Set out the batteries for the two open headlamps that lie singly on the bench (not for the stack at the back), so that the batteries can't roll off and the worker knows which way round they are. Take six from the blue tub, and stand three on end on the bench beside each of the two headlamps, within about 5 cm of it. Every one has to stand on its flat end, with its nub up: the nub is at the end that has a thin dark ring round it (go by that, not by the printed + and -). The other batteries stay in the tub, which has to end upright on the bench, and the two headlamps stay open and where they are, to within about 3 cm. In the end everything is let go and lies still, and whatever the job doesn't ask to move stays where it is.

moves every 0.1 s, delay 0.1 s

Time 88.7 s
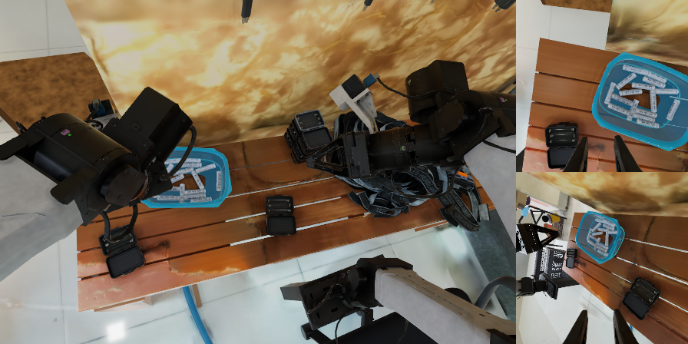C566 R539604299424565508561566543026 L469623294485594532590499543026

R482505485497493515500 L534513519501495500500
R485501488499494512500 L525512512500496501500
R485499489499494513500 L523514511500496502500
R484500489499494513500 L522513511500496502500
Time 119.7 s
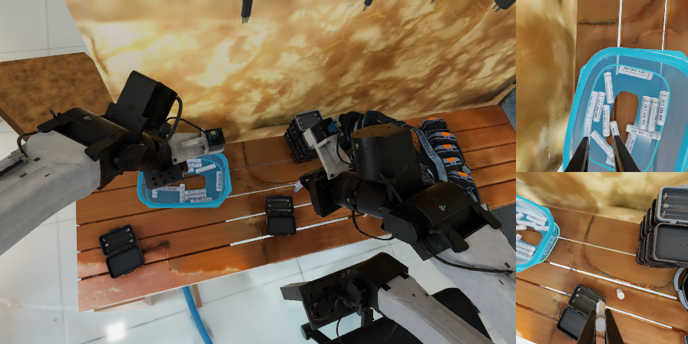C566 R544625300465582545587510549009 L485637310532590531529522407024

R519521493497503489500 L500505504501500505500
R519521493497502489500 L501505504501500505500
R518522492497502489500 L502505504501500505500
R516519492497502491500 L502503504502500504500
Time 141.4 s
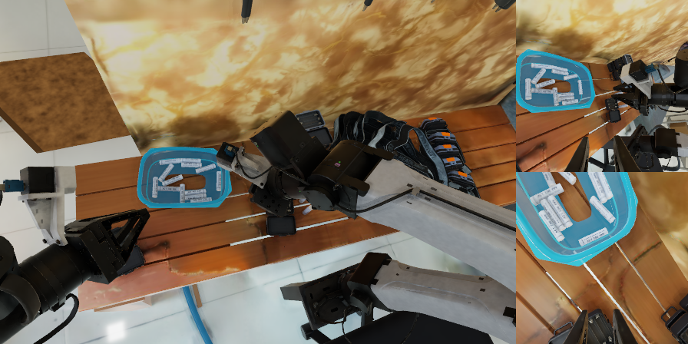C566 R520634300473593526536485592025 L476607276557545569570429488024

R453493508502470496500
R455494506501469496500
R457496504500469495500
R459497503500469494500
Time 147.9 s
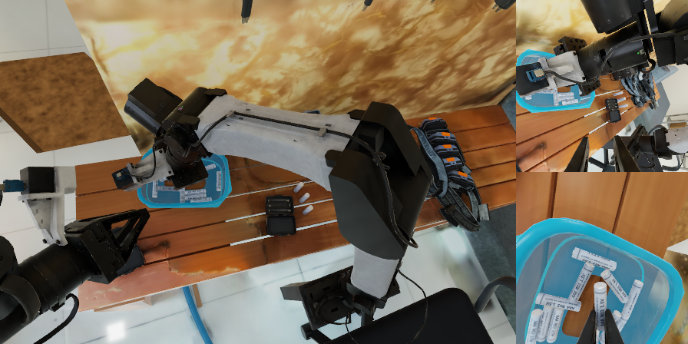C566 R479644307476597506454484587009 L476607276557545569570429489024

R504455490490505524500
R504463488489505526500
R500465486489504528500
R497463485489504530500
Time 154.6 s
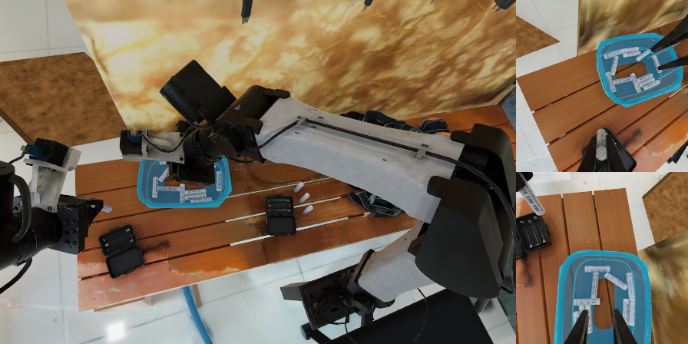C566 R480630302450587501491494599024 L453626284531578554595478477010

R503519496497505490500 L481509487496502512500
R504517496497504491500 L484509488496502511500
R502516496497504491500 L485510489496501511500
R501516495497503491500 L486511489495501510500
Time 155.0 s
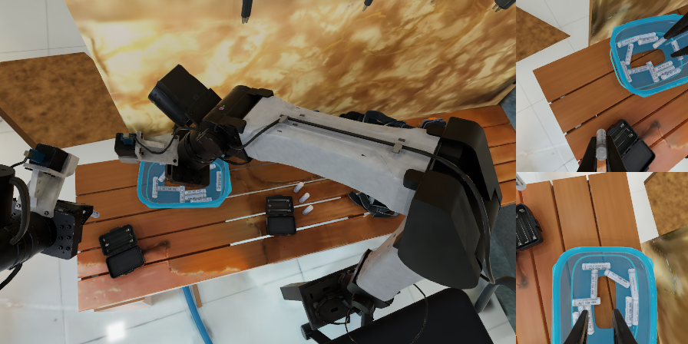C566 R480633303457590502495495600024 L449628282524582553596488476010

R502516494497503492500 L487512488495501509500
R502516494498503492500 L488514488494501509500
R503516494498503492500 L488515487493501509500
R502514494498502493500 L489517486493501508500
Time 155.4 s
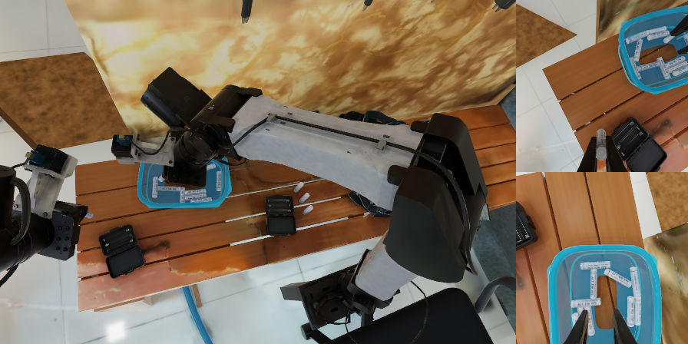C566 R479635303461592502497496600024 L446629282518583553597494476010

R502512494498502494500 L491514487494500506500
R503511494498501496500 L493512487494500504500
R502510494498501496500 L494512487494501503500
R502509494498501497500 L495512487494501503500
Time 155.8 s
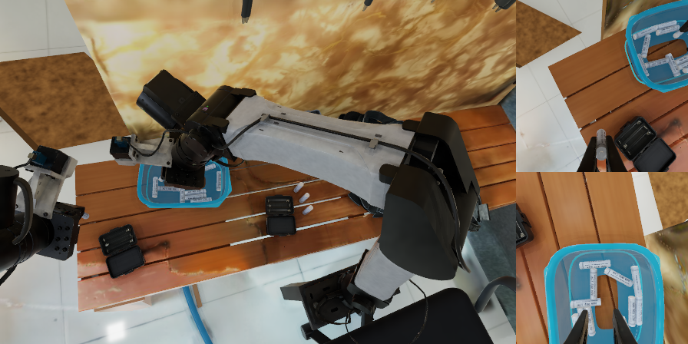C566 R480636303464593503498496600024 L445630282515584552597497477010

R502509494498501497500 L495512487494501503500
R502508495498500497500 L495512487494501503500
R502507496498500498500 L495511488494501502500
R502505498 L496509490495500502500
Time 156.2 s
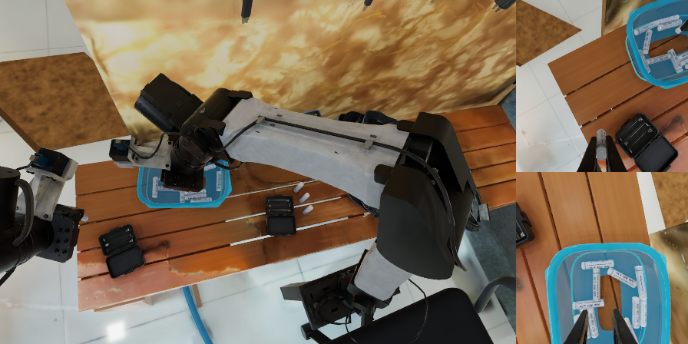C566 R480638302466594502499498600024 L444631281514585550597498476010

R501502499 L498505494
L500502497
hold
hold
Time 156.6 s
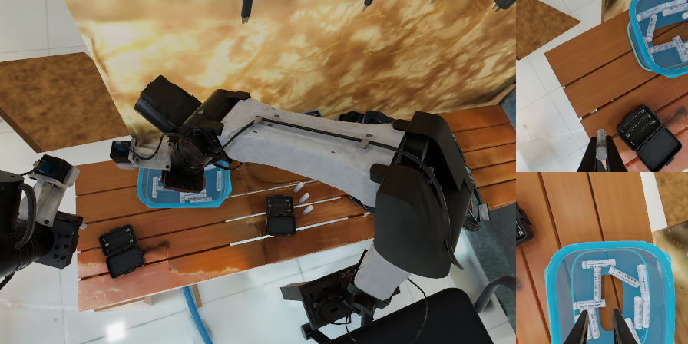C566 R480638302466594501499498600024 L444633278513587547597499475010

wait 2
R500511498500500500493 L499510502502500500500
R499519497500500500493 L499518502
R497521497 L499519503
R495519500 L501514507504500500500
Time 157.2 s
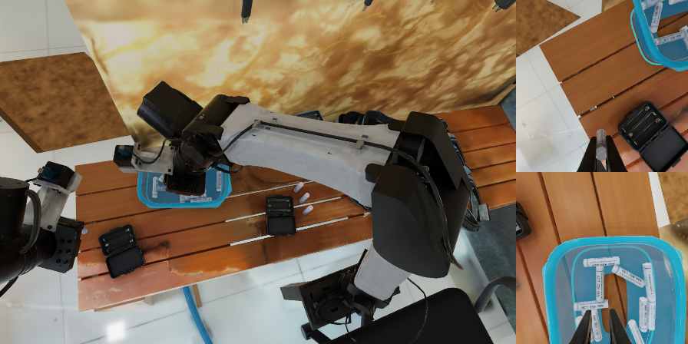C566 R481642301468595500499499600018 L443638277513588545597499476010

R494516502 L502508511506500499500
R494513503 L502506511506500499500
R495511503 L501505510505500499500
R495507503 L502500509505500499500
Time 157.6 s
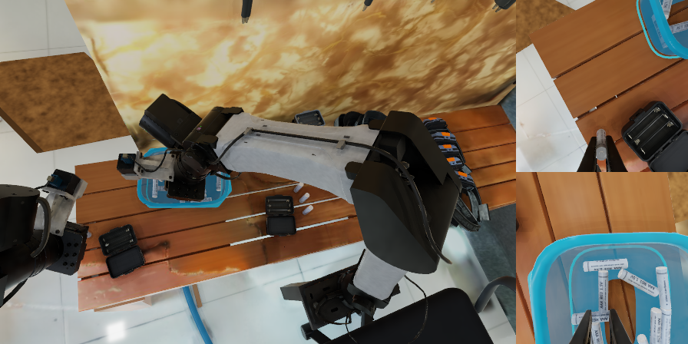C566 R481647300468595500499499600018 L443643277512588545597499476010

R496503503 L502497508505500499500
R496501502 L502496508504500499500
R497501502 L501496507503500500500
R498501501 L501496506503500500500
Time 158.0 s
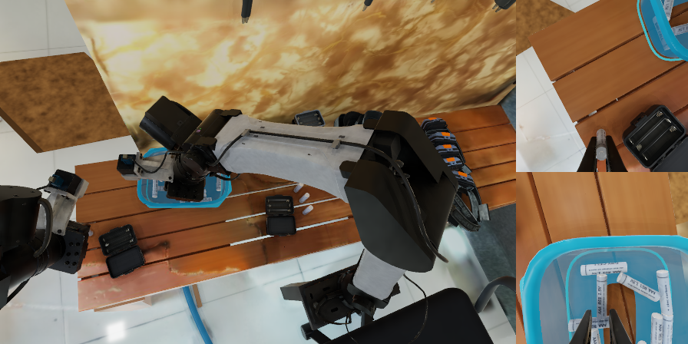C566 R480648301467594501499499600018 L443644277513588547597499476010

R498501501 L501496506
R498504501 L501499505
R499507501 L501503504
R500510500 L500507502
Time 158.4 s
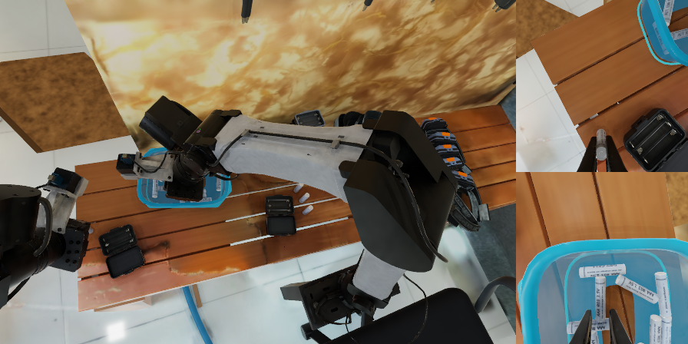C566 R479649301466594501499498600018 L443643279512587549597500476010

R500510500 L500510500
R499507500 L500508500
R498503501 L500504501
L500503500
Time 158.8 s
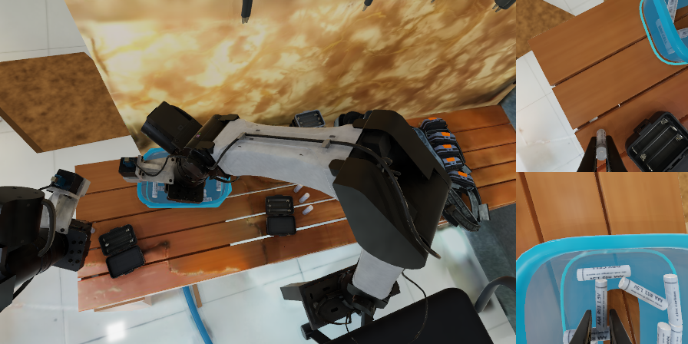C566 R480651301467594501499499600018 L443645279512586549597500476010

L500503499
L500503498
L500503498
L500503498
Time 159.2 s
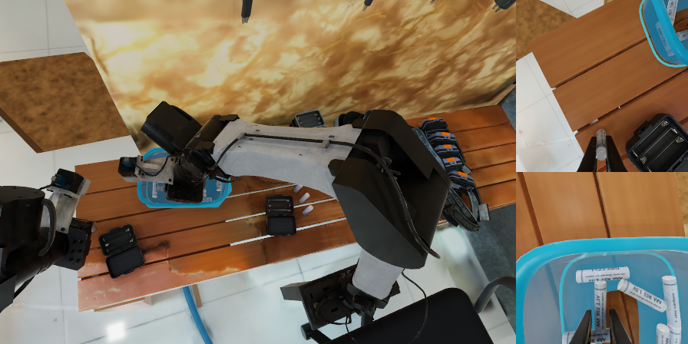C566 R479651301466594501499498600018 L443645279513586550597500476010

L500503498
L499503498
L499503498
L500503498
L500503497
L500503498
L499503498
R499496501500500500490 L500499499500500500515
R498492502500500501490 L500496501500500500515
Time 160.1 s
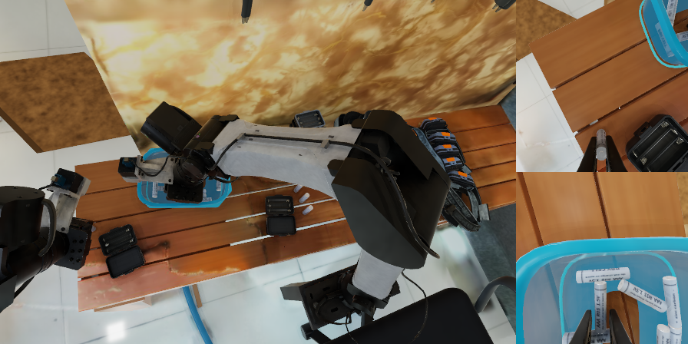C566 R479652301466594501499498600015 L443645279513586550597500476012

R497488503501500502500 L501490503502500499510
R495484503 L501483508504500499500
R496475503 L502474508505500499500
R496465503 L502465508505500499500
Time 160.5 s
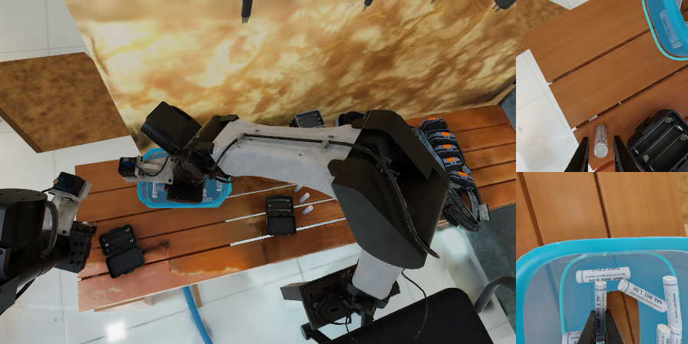C566 R479651301466594501499498600009 L443647278512587547597500476024

R496456503502500504500 L503452509506501498500
R498448501502500505500 L502444511507500497500
R497447499503501513500 L506446509506502490500
R495449497503502520500 L508453507504504483500
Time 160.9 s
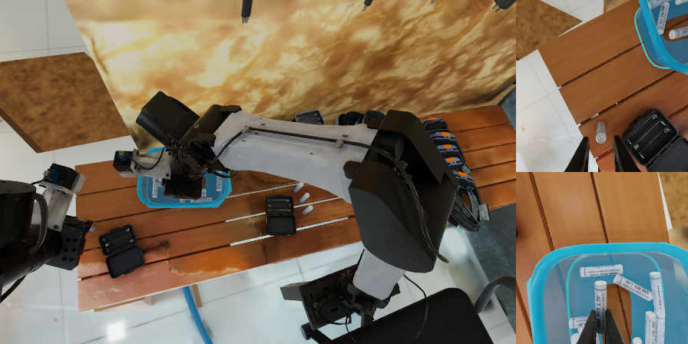C566 R479644301466594502499498600009 L443638279513586549597499476024

R494456493502502524500 L513460507502506477500
R491463492501503526500 L520461508503508474500
R486464493502503529500 L527459510504509472500
R483462494503503531500 L529460512504509471500
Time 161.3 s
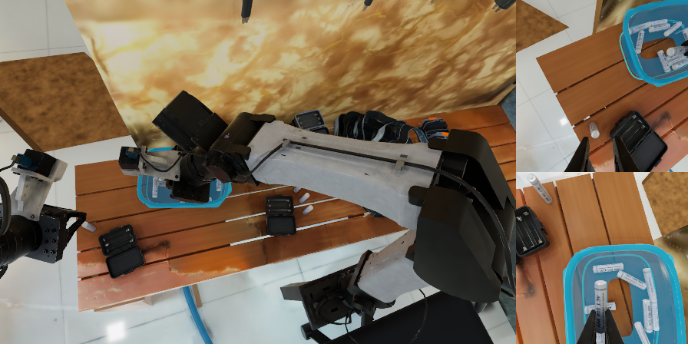C566 R480636297451587504502496600009 L444631281529583548595481475024

R481458494503503532500 L529461513504509470500
R478454495504503533500 L529461514504508469500
R478453494504503534500 L530460516505508469500
R478453492505502534500 L531457519507507469500
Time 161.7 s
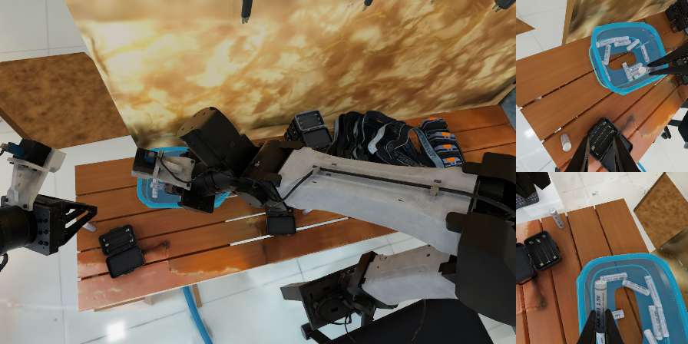C566 R479633294433574508508497600009 L451627282552573544585456472024

R481458496504501527500 L530458520508507470500
R483461501504500520500 L528459520508506472500
R485464504504500515500 L523463518508505476500
R490470503504499511500 L520468516508504481500
